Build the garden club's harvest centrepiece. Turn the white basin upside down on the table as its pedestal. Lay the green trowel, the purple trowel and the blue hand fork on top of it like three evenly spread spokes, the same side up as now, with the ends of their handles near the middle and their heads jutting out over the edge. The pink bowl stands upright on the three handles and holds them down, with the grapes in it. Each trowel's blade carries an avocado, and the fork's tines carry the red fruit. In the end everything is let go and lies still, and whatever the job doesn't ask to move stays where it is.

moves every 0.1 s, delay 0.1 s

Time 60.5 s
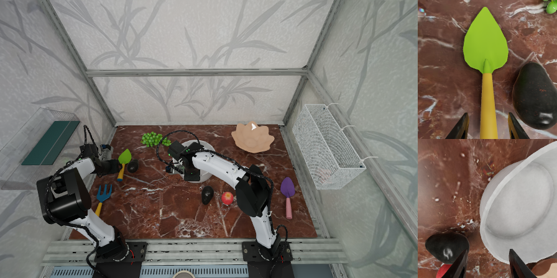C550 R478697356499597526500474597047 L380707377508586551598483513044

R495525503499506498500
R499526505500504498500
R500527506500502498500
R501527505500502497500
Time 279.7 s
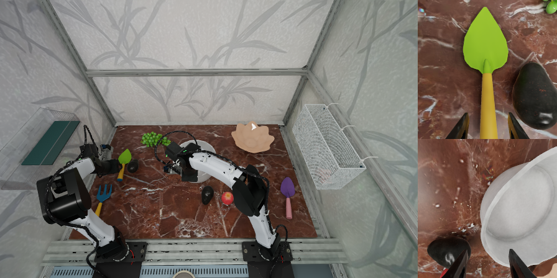C550 R476698356500597526503474596047 L380707377508586551598483513044

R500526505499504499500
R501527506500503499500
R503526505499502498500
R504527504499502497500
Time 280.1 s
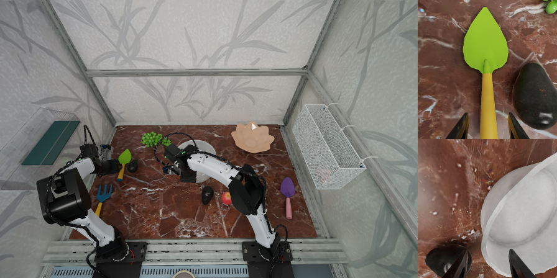C550 R474702356500597526505474596047 L380707377508586551598483513044

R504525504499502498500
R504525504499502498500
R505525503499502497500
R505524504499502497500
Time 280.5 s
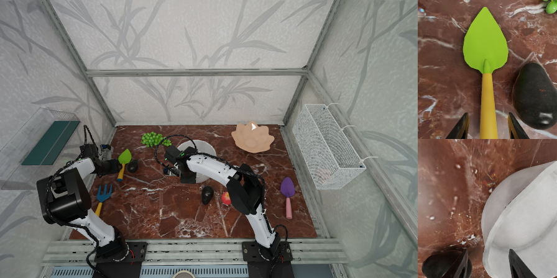C550 R474705357500596526505474596047 L380707377508586551598483513044

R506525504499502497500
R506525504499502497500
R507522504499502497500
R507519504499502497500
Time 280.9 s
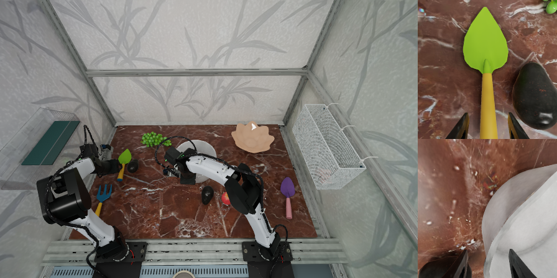C550 R473707357500596526505474596047 L380707377508586551598483513044

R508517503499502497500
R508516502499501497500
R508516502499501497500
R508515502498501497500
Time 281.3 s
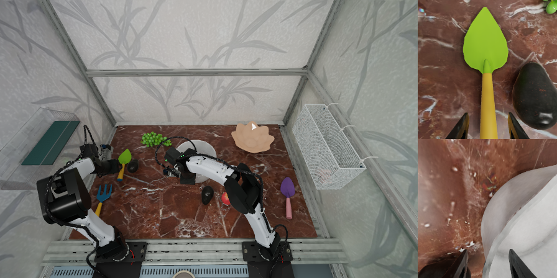C550 R473708358500596526505474596047 L380707377508586551598483513044

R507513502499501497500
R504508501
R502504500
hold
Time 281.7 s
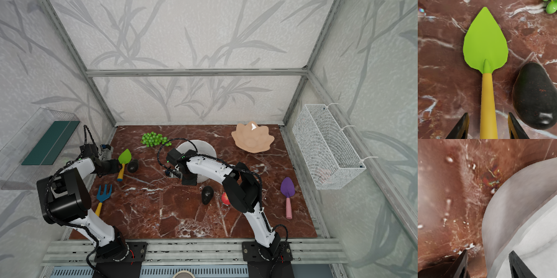C550 R475712358503597525506475597047 L380707377508586551598483513044

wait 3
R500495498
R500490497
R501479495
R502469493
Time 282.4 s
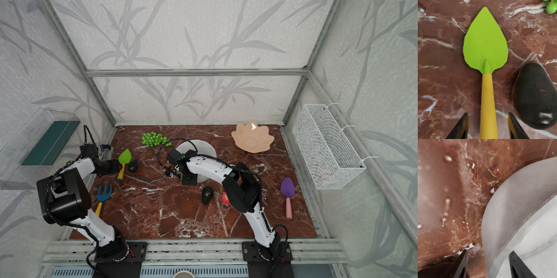C550 R476712358503597525506475597047 L380707377508586551598483513044

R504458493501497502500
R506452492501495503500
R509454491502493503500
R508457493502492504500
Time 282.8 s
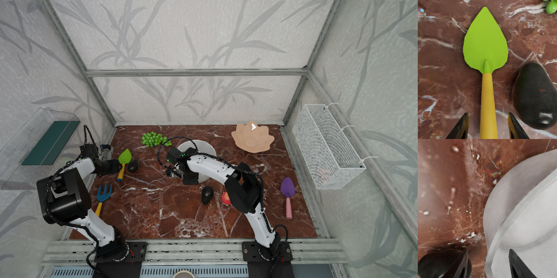C550 R478707356505597524503476597047 L380707377508586551598483513044

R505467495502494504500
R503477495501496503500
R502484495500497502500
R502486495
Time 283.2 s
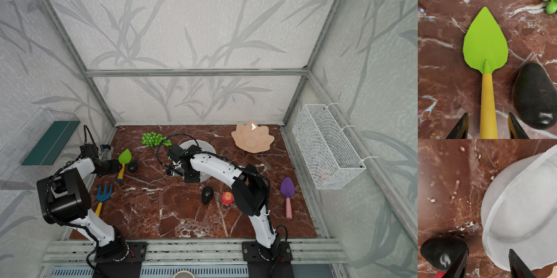C550 R479701356502597526498474597047 L380707377508586551598483513044

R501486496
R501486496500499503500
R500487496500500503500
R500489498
